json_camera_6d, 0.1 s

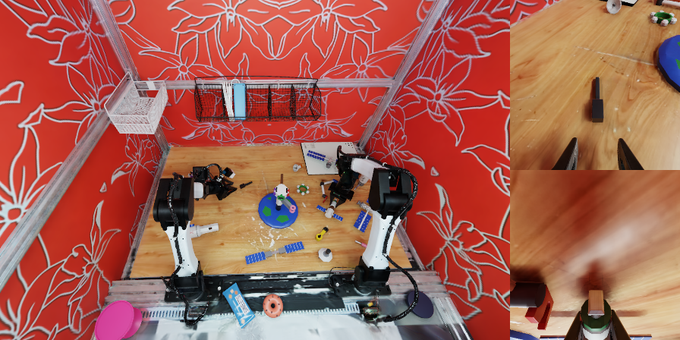R 368 159 961, -18 80 57, 83 44 -36, 23. L -108 81 1002, 74 -2 68, 51 67 -54, 36. Camera 863, 1 -64 -77
{"right": {"position": [0.368, 0.159, 0.961], "rotation": [0.534, -0.412, 0.738, 0.827, 0.435, -0.355], "gripper": 0.023}, "left": {"position": [-0.108, 0.081, 1.002], "rotation": [0.446, -0.739, -0.504, 0.507, 0.673, -0.538], "gripper": 0.036}}

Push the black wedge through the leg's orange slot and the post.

{"right": {"position": [0.368, 0.163, 0.964], "rotation": [0.530, -0.415, 0.740, 0.831, 0.431, -0.353], "gripper": 0.000}, "left": {"position": [-0.108, 0.081, 1.002], "rotation": [0.446, -0.739, -0.504, 0.507, 0.673, -0.538], "gripper": 0.036}}
